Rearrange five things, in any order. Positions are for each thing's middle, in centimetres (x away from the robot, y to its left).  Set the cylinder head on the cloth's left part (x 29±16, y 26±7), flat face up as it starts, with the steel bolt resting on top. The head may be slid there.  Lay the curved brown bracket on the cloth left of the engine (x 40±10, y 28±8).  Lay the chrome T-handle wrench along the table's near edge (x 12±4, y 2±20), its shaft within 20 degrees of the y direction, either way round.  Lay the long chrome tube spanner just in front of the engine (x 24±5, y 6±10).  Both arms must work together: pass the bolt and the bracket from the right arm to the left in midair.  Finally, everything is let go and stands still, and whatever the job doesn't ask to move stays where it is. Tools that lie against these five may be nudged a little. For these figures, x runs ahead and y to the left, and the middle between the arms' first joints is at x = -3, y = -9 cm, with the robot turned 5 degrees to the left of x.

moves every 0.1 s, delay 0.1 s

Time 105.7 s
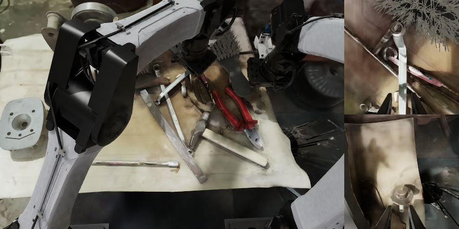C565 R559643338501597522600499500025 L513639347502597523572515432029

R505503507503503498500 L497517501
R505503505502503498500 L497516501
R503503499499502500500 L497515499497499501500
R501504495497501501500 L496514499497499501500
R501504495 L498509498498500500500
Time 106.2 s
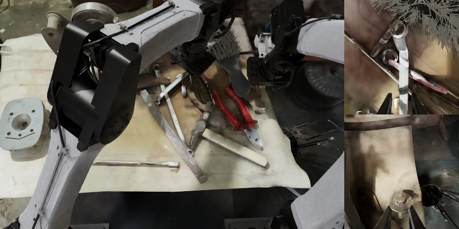C565 R559644340502597524600498500025 L513642348502597523572515432029

R502504496 L500504498
R502503497 L500503498
R502503497 L500502498
R502503497 L500502499
R502503497 L500502499
R502503497 L500502499
R502503497 L500502499
R502503497 L500502499
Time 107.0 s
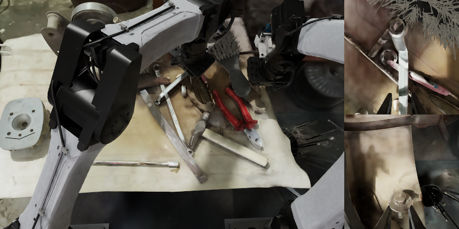C565 R559644340501597524600499499025 L513642348502597523572515432029

R501503497 L500503499
R501503497 L499503499
R501503497 L499504498
R501503497 L499503499
R501503497 L499502499
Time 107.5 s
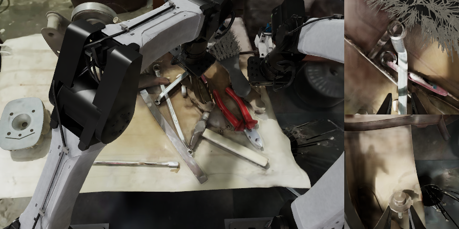C565 R559644340501597524600500499025 L514643348502597522572514432029

R501503497 L499502499
R501503497 L499502499
R501503497 L499502499
R501503497 L499502499
R501503497 L499502499
R501503497 L499502499
R501503497
R501503497
R501503497
R501503497
R501503497
R501503497
R501503497499500499475 L500501500500500500472
R501503497499500499475 L500501500500500500472
R502503497499500498491 L499501500500500500489
R502503497499500498495 L499501500500500500488
R502503497499500498495 L499501500500500500488
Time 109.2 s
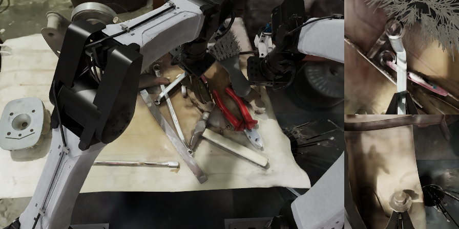C565 R559644340500597524600501499006 L514643348502597522572514432012

R502503497499500498495
R502503497
R502503497
R502498496 L499496498
R502493495 L499492496
R502480491 L498479493
R502467488 L498466490
R498454485502502502495 L492457477500504500490
R493441488508504507495 L487448466500507500490
R483436492517509517495 L478446452502512499490
R473440493522513525495 L475447446504517498490
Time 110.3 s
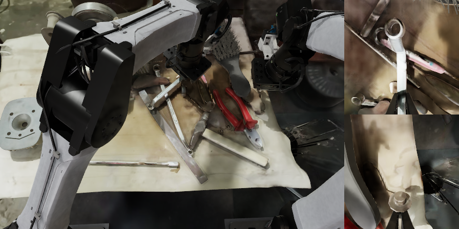C565 R558634332497598520600504495006 L507638338499599516570512429012

R464449488523515532495 L471456440505522497490
R460453490523516536495 L472463442506526496490
R457450495524514539495 L467472447506531495490
R457445498525513540495 L462478452506534495490
R455441498524509542495 L455488468507539495490
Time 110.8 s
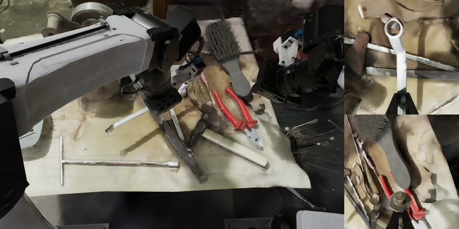C565 R546623321467586540587544478006 L489630309503599511546509412012

R454439496522506543495 L447496484507543495490
R453436494520502545495 L453508502508541496490
R453434491518498545495 L462516511509540496490
R452431487515493545495 L485521513509532496490
R451429483513488544495 L501522512509523495490
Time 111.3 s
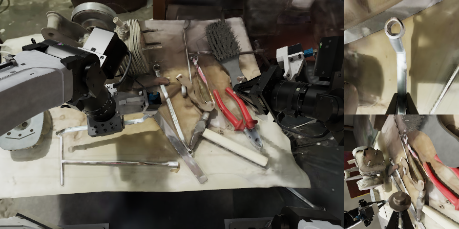C565 R531610314435555553551583477006 L467637303509599507511506401012

R450427480511482541495 L510516512509515495490
R448427475509477539495 L512512512507509495490
R454431475509476533495 L510505512507506496490
R461436475510478528495 L510502511506504496490
R472445479511483521495 L508499509505504497490
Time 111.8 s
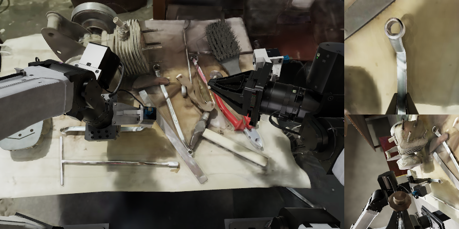C565 R514596307410521538513597478006 L467644304512599510501510401012

R480453483512487516495 L507499506504503498490
R489462488513491510495 L506499505503503498490
R493469491513494506495 L506499504503503498490
R496474492514496503495 L506499504503503498490
R496478492514496502495 L506499504503503498490
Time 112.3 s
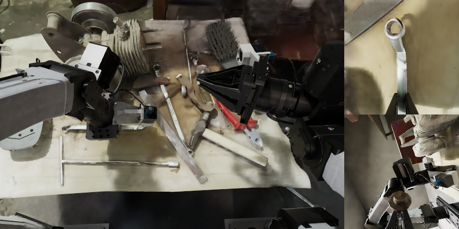C565 R510589305405509530502598478006 L468644305513599511501511401012

R496480492513497501495 L505499504503503498490
R496480492513497501495 L505499504503503498490
R497481493513497501495 L505499503503502498490
R497481493513497501495 L505499502502502498490
R497481493513497501495 L505499502502502498490
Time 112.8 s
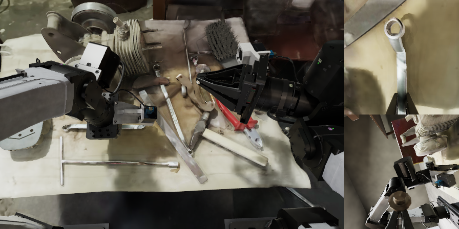C565 R510589305405508530502598478006 L468644305513598512500512401012

R497481493513497501495 L505499502502502498490
R497481493513497501495 L505499502502502498490
R497482494512498501495 L505499502502502498490
R498483494511498501495 L505499502502502498490
R498484494511498501495 L505499502502502498490
R498484494511498501495 L505499502502502498490
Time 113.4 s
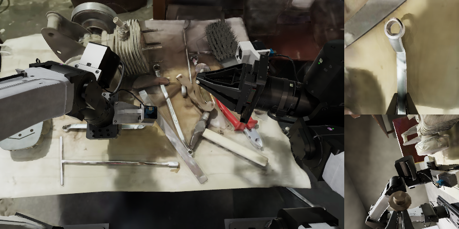C565 R510588304405508529502598480006 L468644305513598512500512401012

R498484495511499501495 L504499502502502498490
R498485495510499501495 L505499502502502498490
R498486495510499501495 L505499502
R498486495510499500495 L505499502502502498490
R498486495510499500495 L504499502
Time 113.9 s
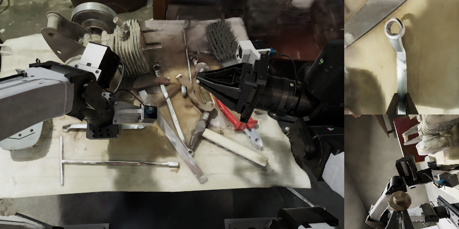C565 R510587304405507529501598481006 L468644305513598512500512401012

R498486495510499500495 L505499502
R498486495510499500495 L505499502
R498486495510499500495 L505499502
R498486495510499500495 L504499502
R499486495510499500495 L504499502
R498486495510499500495 L504498502502502498540
R499487496509499500495 L504497501501502499540
R499490497508499500495 L503487500501501499540
R499490498508499500495 L500479493498501500540
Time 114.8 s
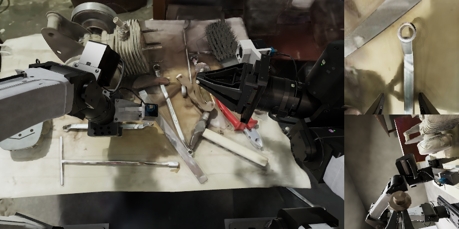C565 R510586303404506529501598483006 L469644308514598516500516401056

R499490498508499500495 L503460491498498497536
R499490498508499500495 L507442492499495494517
R499490498508499500495 L520427496501485486500
R499490498508499500495 L531422497501476479500
R499490498507499500495 L538424494498471474500
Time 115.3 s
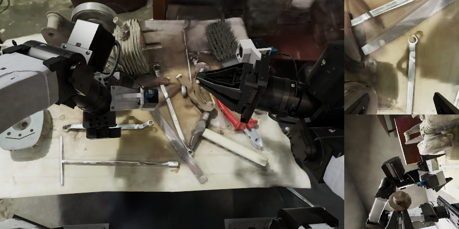C565 R510586303404506529502599484006 L473625309522595521510519402091

R499492498506499500495 L541426492495468470500
R499494499504500500495 L536435493489469469500
R500495499 L531441494485471468500
R500496500 L523455494477475468500
R500496500 L518466492472479468500
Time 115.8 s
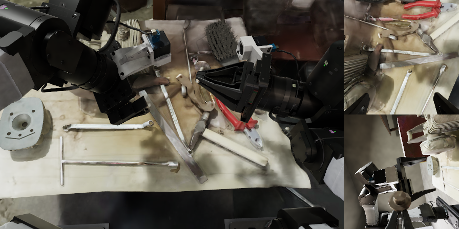C565 R509585303404505528502599488006 L485605309544587524543503410091

R500497501 L514474493468482468500
R500497501 L514477491466485468500
R500497501 L516474491467487467500
R500497501 L517470492468487466500
R500497501 L517468492468488465500
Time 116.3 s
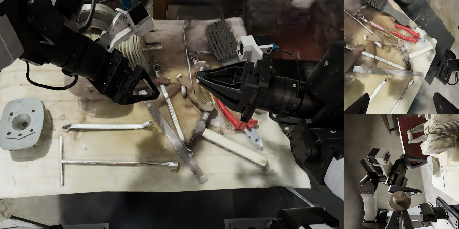C565 R509585303404505528502599488006 L488600309569572507555454431091

R500497501 L516467494468488465500
R500497501 L515468494468488465500
R500497501 L514470494467488465500
R501498501 L514472495467488466500
R501498501 L512469499469487465500
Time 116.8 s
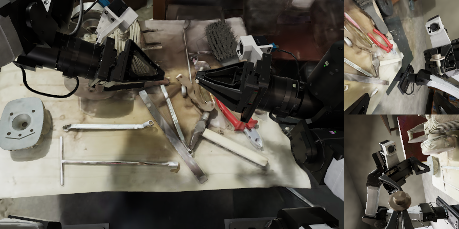C565 R509584303404505528502599489006 L493594308592539498537411473091

R500498501 L513465501473488467500
R501498501 L513458503477489468500
L519455507484492473500
L525459507487494476500
L533463503492496481500
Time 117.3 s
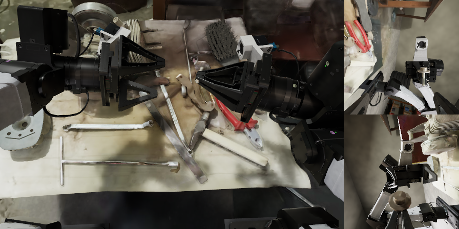C565 R509584302404505528502599489006 L496594309599513507512401508091

L540465501497498485500
L540469504500498489500
L535474509502496492500
L524479511504494495500
L519481512505494496500
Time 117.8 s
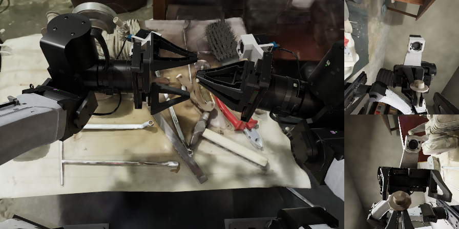C565 R509584303404505528502599490006 L511590307600503504503401515091

L514482511505495497500
L511482510505496497500
L506482509505497497500
L504482508506497497500
L503483507506498497500
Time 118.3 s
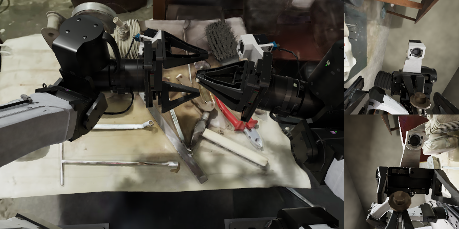C565 R509584303404505528502599490006 L514590309600503506502401516091

L503482506506498497500
L503483506505498497500
L503483506505498497500
L503483506505498497500
L503484505505498498500
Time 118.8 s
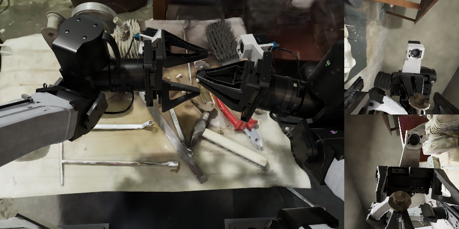C565 R509584303404505528502599490006 L514590309600503507502401515091

L503484505505498498500
L503484505505499498500
L503484505505499498500
L503484505505499498500
L502485505505498498500
L502485505505498498500
L502485505505498498500
L502485504505498498500
L502485504505498498500
L502485504505499498500
L502485504505499498500
L503485504505499498500
L502485505505498498500
L502485505505498498500
L502485505505498498500
L502485504505498498500
L502485504505499498500
L502486504505499498500
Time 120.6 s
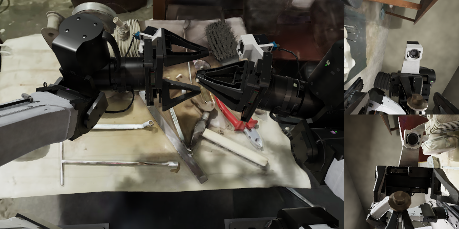C565 R509584303404505528502599489006 L514589309600502507501401515091

L502486503504499498500
L502487503504499498500
L502488503504499498500
L502488503504499498500
L503482503504499498460
L504477504504499498460
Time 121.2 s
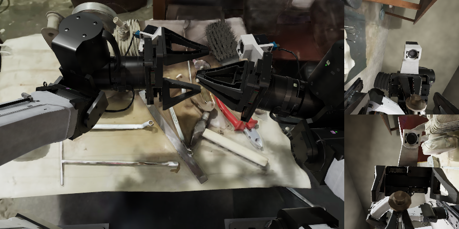C565 R509584303404505528502599489006 L514589310600502507501401514082

L504474504504499498460
L504475502503499499460
L502480501502499499460
L501486499501499499475
L501487499501499499475
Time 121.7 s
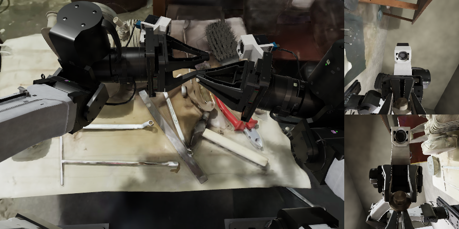C565 R509584303404505528502599488006 L515585311600501507500401511026

L501487499501499499475
L501487499
L501487499
L501487499
L502488499
L502489500
R500503500 L502490500
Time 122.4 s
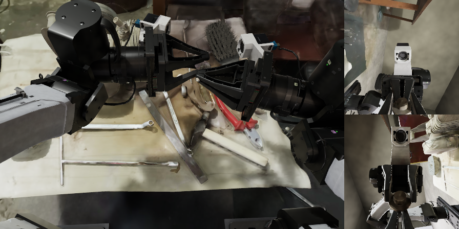C565 R509583302404504528501599489006 L515584311600502508501401510026

R500503500 L502491500
R500503500 L502491500
R500503501 L502491500
R500503501 L501491500
R500503501 L501491500
R500503501500500500530 L501491500
R500503501500500500530 L501491500
R500504500499500500521 L501492499
R500505500496500500500 L499498500
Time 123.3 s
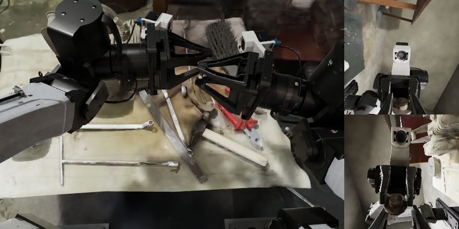C565 R509582303404503528502600493035 L516581311600501508500401512026

R500506500495500500500 L499502501
R500505500495500501500 L499503501
R507505498494500501500 L499503501
R515505495494500501500 L499503501
R521512496494502496500 L488503500
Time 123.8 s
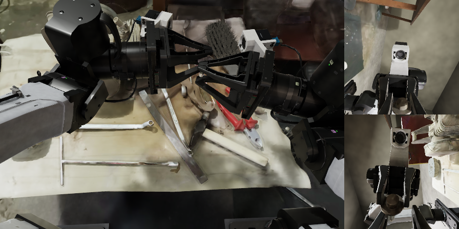C565 R511582304405503530502600495035 L516581311600500508499401513026

R523519495495503491500 L478504499502499501490
R512534504495506481500 L463508499502490507490
R503546512496510472500 L450515498501482512490
R498556516496509464500 L444524497499473518490
R499562518495508459500 L442534500496468522490
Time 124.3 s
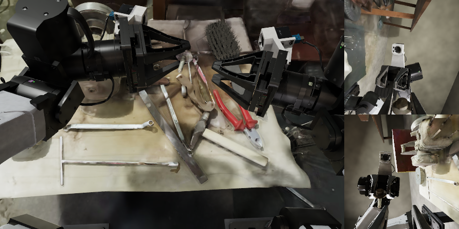C565 R516588307410519539520598499035 L504577311598503521502400508026

R504558519496503455500 L441546504492464525490
R506552517497499453500 L438552506489462527490
R508548513497494453500 L434557506487462529490
R508546510497491453500 L430557505487462530490
R510545507496488454500 L426557504485465533490
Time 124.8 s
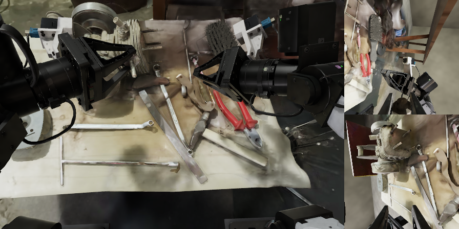C565 R513605317434565538571570504035 L478583312571529565524404516026

R511543505495486455500 L423555502484467534490
R513540503494483455500 L420552501482470537490
R513537502494481456500 L418547499482474538490
R514536501493481458500 L418544499480478539490
R515535499493481459500 L417545500477480540490
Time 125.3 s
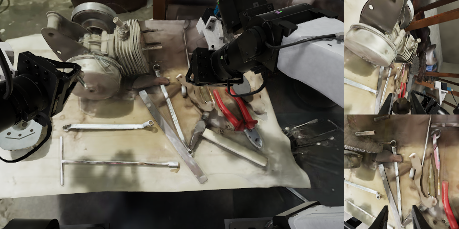C565 R512616323465589528593529523035 L452596313528557577545421542026

R515540498493487467500 L418547502473483539490
R513544497493491476500 L418546502471485539490
R513539496494497485500 L418544504470487538490
R509532496495500491500 L419540505470489538490
R507522494496502495500 L429539504474491533490
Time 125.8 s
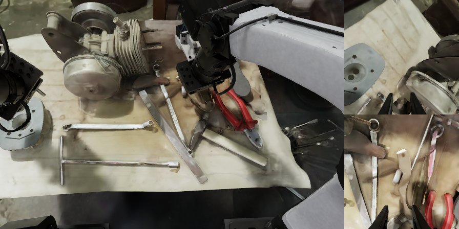C565 R514630327491597522592500540035 L420614317477583551558470575026

R505516491495502496500 L440540503478493528490
R505513489495503497500 L460537499486496520490
R505512488494503497500 L475536498491498513490
R505513487493503497500 L485530495495499508490
R505513486493503497500 L490528493495500505490
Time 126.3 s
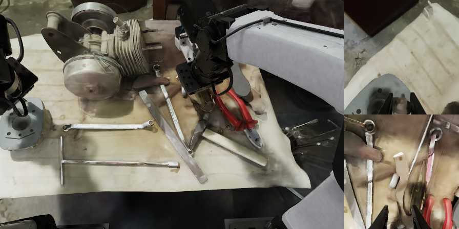C565 R514631328491597524592499540035 L407626320457582537558494581026

R505513486493503497500 L492524493495500504490
R505513486493503497500 L493521492495500503490
R505513486493503497500 L494520491494499502490
R505513486493503497500 L494519489493499502490
R505511487493503498500 L495518488493499502490
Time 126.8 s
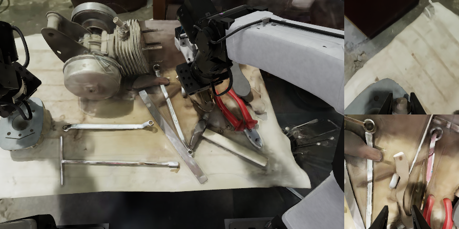C565 R514631328492597523592498540035 L406629321456581538558494581026

R505508489494503498500 L495517488493499502490
R503504493496502499500 L495517487493499502490
R502502496498502500500 L496517487493499501490
R502501497 L496517486493500501490
R502501497 L496517486492500501490
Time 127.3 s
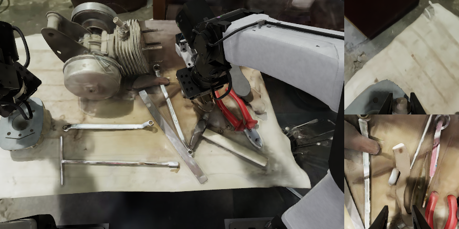C565 R515634326494598519592498539035 L406629321455581539558494581026

R501501497 L496517486492499501490
R501501497 L496516487493499501490
R501501497 L496516487493500501490
R501500498 L496516487493500501490
R501500498 L496516487493499501490
L496517487493499501490
R501500498 L496517487492499501490
L496517487493499501490
L496517487492499501490
L496516487493499501490
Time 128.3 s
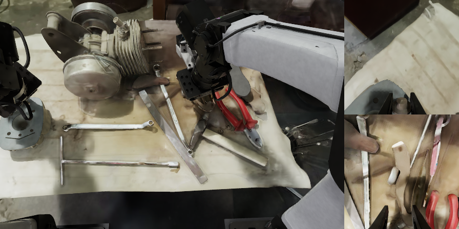C565 R515634325494598519592498539035 L406629321455581539558494581026

L496516487493499501490
L496516487493500501490
L496516487493500501490
L496516487493499501490
L497516487492499501490
L497516487492499501490
L497516487493499501490
L497516487493499501490
L496516486492499501490
R499502501 L496520483491499501490
R499505501 L495524480489499502490
R499513501 L494526478488499502490
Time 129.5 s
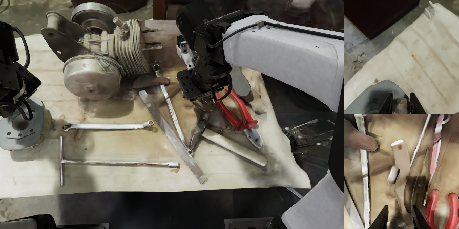C565 R515634325494598518592498538035 L406629321455581538558494581026

R498521503500501500500 L494527477488499502490
R497524504 L494522479489499502490
R496525506 L494519482490500502490
R495520507 L495517484491500502490
R495515508 L495517484491500501490
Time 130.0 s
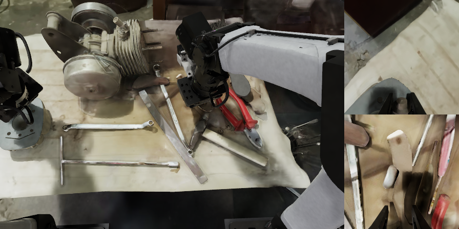C565 R516641324495599516593498537035 L405632319454582535558497581026

R495510507 L495517484492499501490
R496508505 L496517484492499501490
R497506504 L498511490495500501490
R497506503 L499504495497500500490
R497505502 L499505495
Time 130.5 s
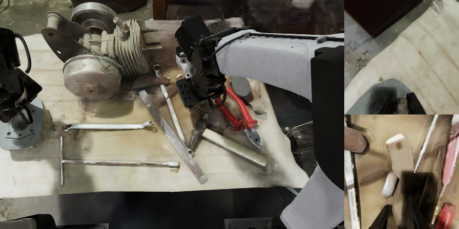C565 R515644325494598518593499537035 L405632319454582535558497581026

R498505502 L499505494
R498505502 L499505494
R498505502 L499505494
R498505502 L499505494497500500490
R498505502 L499505494
R498504501 L499505494
R498503501 L499505495
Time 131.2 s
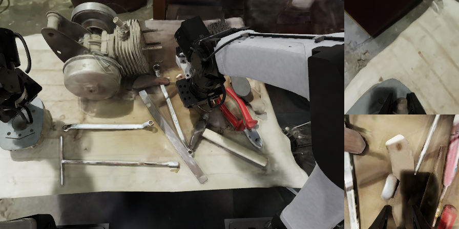C565 R515644326494598518593499537035 L405632319454582535558497581026

R498503501 L499505494
R498503501 L499505494
R498503501 L499505495
R498503501 L499505495
R499503501 L499505494
R499503500 L499505495
R499503500 L499505495
R499503500 L499505495
R499503500 L499505495
R499503500 L499505495
R499503500 L499505495
R500503500 L499505495
R500503499 L499504495
R499503499 L500504496
R499503500 L500504497
R500503499 L500504497
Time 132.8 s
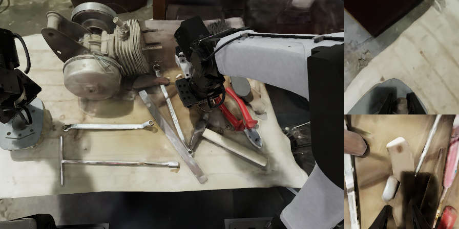C565 R514644326494598518593499537035 L405632318454582534558498582026

R500503499 L500503498
R500503499500500500465 L500503498499500500540
R500503499500500500465 L500503498499500500540
R502503499499500499483 L500504497499500500540
R503503498499500499482 L500503498499500500529
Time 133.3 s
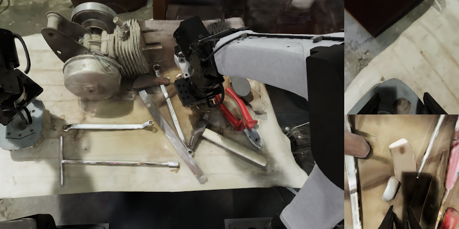C565 R514644326493598519593499537019 L405632318454582534558498582065

R502503498499500499482 L500503498499500500524
R502503498 L501503498499501500511
R503503498 L501504498
R503503498 L501504498
R502503498 L501503498
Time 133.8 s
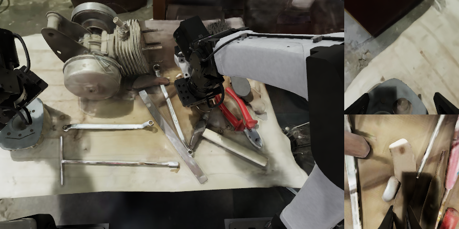C565 R514644326493598519593499537019 L405632318454582534558498581092

R502503498 L503494496
R503503498 L506485494
R503498496 L514467493502501497500
R504494494 L520449495506502494500
R506480491 L532440500513505485500
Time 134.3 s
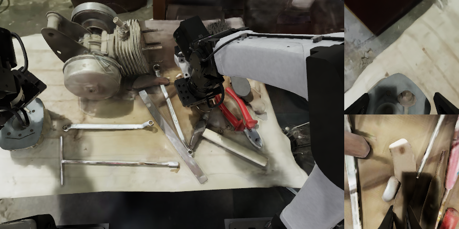C565 R514644326493598519593499537019 L406625316455583535558498581092

R507467488 L542442500517508477500
R505452487500504504490 L552450499519511469500
R503439489502507510490 L557453500521513465500
R497435494506514522490 L564456503521516462500
R494438494508519531490 L568456505522517461500
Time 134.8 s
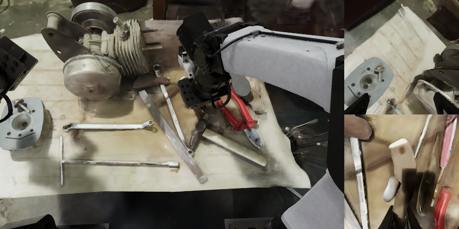C565 R515637321492599515594502534019 L420605317482580558561463570092

R494446492507523537490 L577461506521520461500
R493454488506524540490 L583464506521522461500
R487453490505522543490 L587471506519525461500
R484448493506520546490 L589476506517528462500
R483442496507518548490 L582477506515531464500
